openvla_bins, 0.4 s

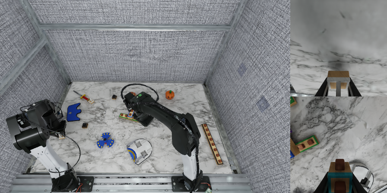R 1 152 845, 14 51 85, 76 50 -43, 31. L -516 240 886, 4 79 61, 97 -19 18, 30. Camera 869, 1 -64 -77

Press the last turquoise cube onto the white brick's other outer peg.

165 120 122 128 136 138 0 131 128 128 128 109 106 0
